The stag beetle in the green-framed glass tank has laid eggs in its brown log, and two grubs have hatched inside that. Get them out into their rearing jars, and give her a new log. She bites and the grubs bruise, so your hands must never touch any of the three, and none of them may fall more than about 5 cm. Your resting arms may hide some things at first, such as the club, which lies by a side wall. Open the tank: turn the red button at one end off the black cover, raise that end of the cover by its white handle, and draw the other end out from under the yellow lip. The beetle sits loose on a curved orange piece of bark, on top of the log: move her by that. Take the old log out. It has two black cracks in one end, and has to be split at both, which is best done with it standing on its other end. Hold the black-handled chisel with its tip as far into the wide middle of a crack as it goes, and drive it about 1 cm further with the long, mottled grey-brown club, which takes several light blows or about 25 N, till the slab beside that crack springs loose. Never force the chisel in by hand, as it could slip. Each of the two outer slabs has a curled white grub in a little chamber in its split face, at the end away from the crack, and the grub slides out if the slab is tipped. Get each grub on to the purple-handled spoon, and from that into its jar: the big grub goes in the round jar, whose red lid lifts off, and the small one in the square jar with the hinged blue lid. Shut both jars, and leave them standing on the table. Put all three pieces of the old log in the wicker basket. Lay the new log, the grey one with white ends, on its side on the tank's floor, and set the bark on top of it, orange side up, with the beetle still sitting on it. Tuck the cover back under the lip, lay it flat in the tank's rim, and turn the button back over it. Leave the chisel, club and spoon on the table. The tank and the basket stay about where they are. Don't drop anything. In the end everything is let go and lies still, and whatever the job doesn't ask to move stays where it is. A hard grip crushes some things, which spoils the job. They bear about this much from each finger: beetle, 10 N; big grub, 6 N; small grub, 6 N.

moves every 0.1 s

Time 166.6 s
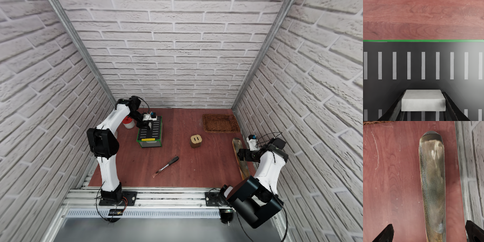C551 R605667320502591541600501494095 L444667373546589504506501400050

L502508493491500498490
L502509494490500498490
L502509493490500498490
L502508493491499497490
L503509492491498497490
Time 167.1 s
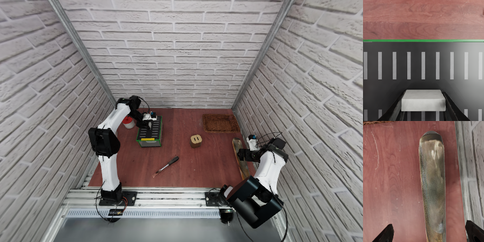C551 R605667320502591541600501494095 L444667374545589503504501400050

L503509491491498497490
L503509491491498497490
L503509491491498497490
L503509491491498497490
L503509491491498497490
L503508491491498497490
L503508492491498498490
L503508492491498498490
L503508491491498498490
L503508491492498498490
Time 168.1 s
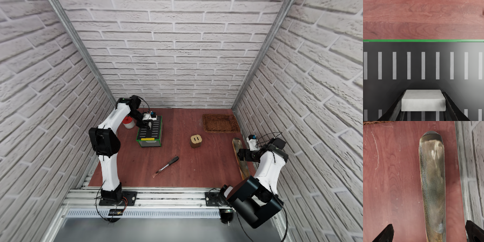C551 R605667320502591541600501494095 L444667374545589502504500400050

L503508491492498498490
L502504496496499499514
L500500500500500500511
L500499499500500500509
L496497502503501503500
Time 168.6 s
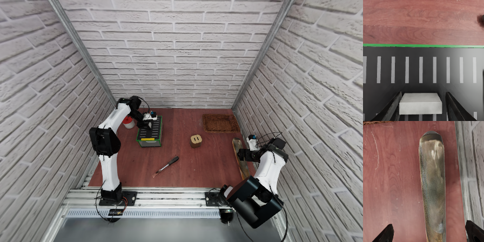C551 R605667320502591541600501494095 L445667373549587500505497400060

L494498502503501504500
L493497502503501505500
L493497501503501505500
L493497500504501505500
L493497500504501505500
L493497498504501505500
